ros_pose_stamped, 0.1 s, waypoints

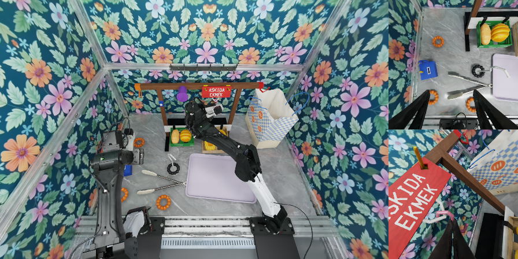R 514 -34 319, 74 -68 -2, -42 -44 -79, 4. L 239 339 256, 56 0 -83, 0 -100 0, 74. Camera -127 72 901, 63 -1 -78, 0 -100 1
right_pose: {position: {x: 0.5137, y: -0.0337, z: 0.3186}, orientation: {x: -0.483, y: 0.524, z: -0.699, w: 0.058}}
right_gripper: {position: 0.0045}
left_pose: {position: {x: 0.2391, y: 0.3389, z: 0.2564}, orientation: {x: -0.955, y: -0.002, z: -0.295, w: 0.000}}
left_gripper: {position: 0.0736}

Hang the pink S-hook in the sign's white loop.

right_pose: {position: {x: 0.5148, y: -0.0330, z: 0.3186}, orientation: {x: -0.484, y: 0.523, z: -0.699, w: 0.063}}
right_gripper: {position: 0.0173}
left_pose: {position: {x: 0.2384, y: 0.3383, z: 0.2562}, orientation: {x: -0.956, y: -0.001, z: -0.294, w: -0.001}}
